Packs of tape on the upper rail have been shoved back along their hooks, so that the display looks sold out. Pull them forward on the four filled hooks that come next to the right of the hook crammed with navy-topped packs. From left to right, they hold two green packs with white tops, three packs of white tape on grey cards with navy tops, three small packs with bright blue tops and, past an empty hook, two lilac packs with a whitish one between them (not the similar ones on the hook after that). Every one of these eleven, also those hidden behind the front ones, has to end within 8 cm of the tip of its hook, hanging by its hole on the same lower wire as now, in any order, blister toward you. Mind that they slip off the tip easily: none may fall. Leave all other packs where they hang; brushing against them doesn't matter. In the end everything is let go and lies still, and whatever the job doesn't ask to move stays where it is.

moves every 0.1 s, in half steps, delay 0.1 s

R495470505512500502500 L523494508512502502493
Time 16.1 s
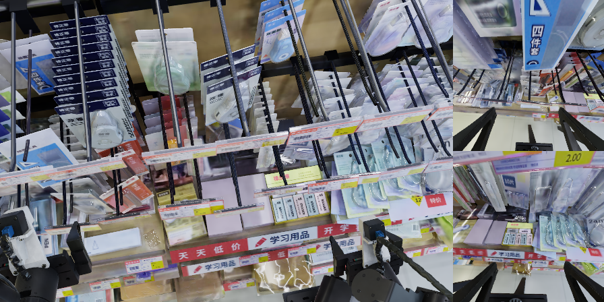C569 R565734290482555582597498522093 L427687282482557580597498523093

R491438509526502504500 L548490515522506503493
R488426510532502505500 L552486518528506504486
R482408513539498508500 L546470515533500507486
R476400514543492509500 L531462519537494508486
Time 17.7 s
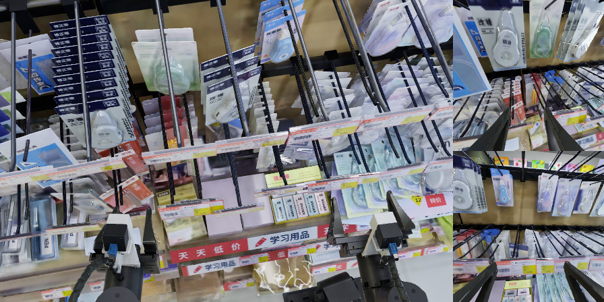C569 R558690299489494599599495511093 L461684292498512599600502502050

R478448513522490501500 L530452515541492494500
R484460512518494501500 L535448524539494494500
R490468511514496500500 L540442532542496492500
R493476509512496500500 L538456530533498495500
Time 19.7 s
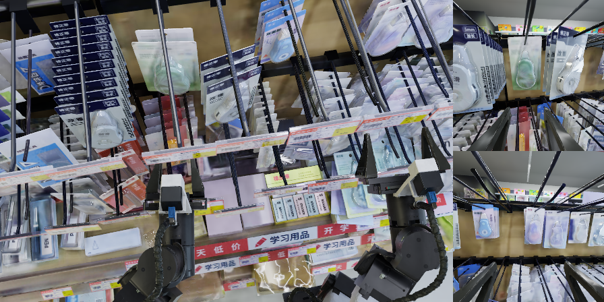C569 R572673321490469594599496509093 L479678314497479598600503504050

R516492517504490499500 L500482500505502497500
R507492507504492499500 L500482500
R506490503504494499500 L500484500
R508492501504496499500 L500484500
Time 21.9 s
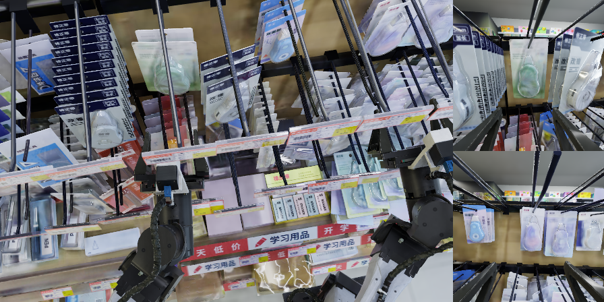C569 R575673334483468593598497517093 L477677324495479598600502505075

R502492563503516496500 L501492559
R504490567503518496500 L501498559498504500500
R503488571505518497500 L505504557
R495478556507514495500 L505500549
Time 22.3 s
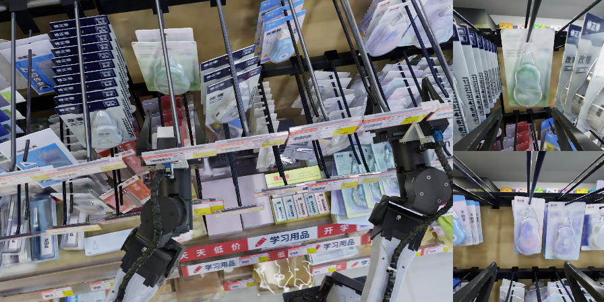C569 R573675347485470594599498515093 L477676334495480598600501505075

R497480558507514495500 L501502545498502500500
R500478555507514495500 L500498536
R497474548509512495500 L497494530
R498478542509510495500 L500498528
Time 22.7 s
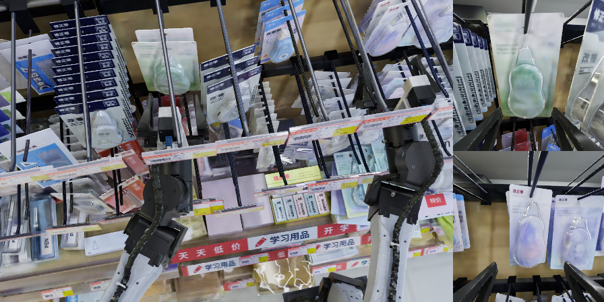C569 R572675357488471595599498512093 L477676340496481598600501505075

R499478534509510495500 L500500524
R497476530509508495500 L498500524
R497478520509506495500 L498500516
R498478514507506495500 L498498512
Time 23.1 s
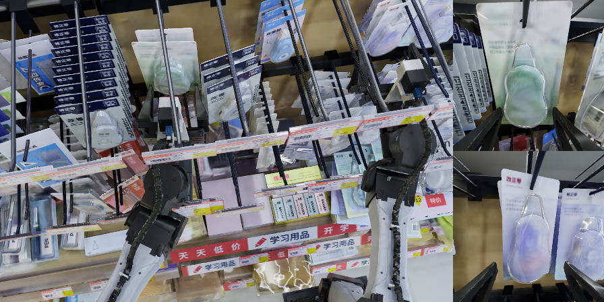C569 R571675363490471595599498510093 L477676344496482598600501504075

R496480514507506495500 L498498510
R496478516507504495500 L498498510
R495484517507504495500 L498500510
R498486514505504497500 L499500508
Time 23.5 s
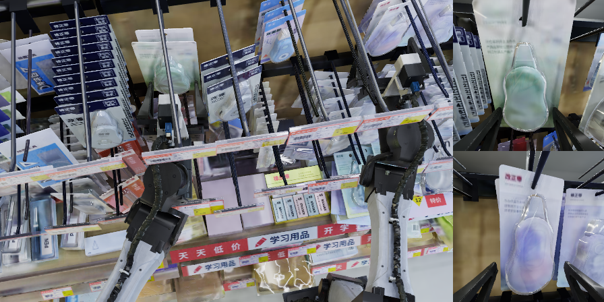C569 R571674365490470595600497509093 L477676345496481598600501504075

R496484512507502497500 L497498508
R494480511507502497500 L497498506
R495482509507502497500 L497498506
R495482505505502497500 L497500504
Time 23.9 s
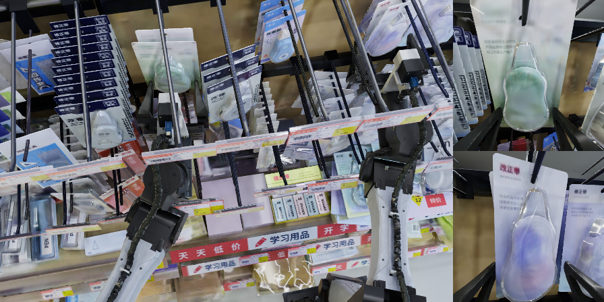C569 R571674367490470595600497509093 L477676345496481598600501504075

R498484502505504497500 L497500504
R498484500505504497500 L497500504
R498486502505502497500 L497502504
R498486502505502497500 L497502504
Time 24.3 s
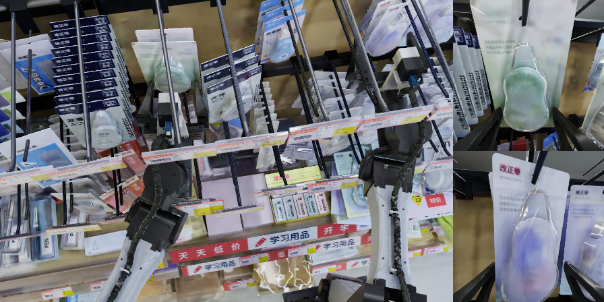C569 R571674367491470595600497509093 L477676345496481598600501504075

R496488501505502497500 L499502504
R498488502505502497500 L499502504
R498488502505502497500 L499502504
R498488502505502497500 L499502504
R496488501505502497500
R496488501505502497500
R498488500
R498488500
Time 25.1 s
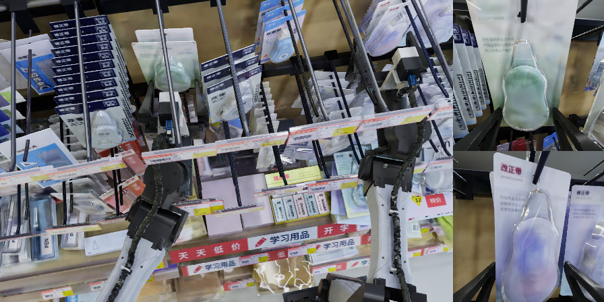C569 R571674367491469595600497509093 L477676346496481598600501504075

R498488500 L498496500
R498488500
R498488500
R498488500
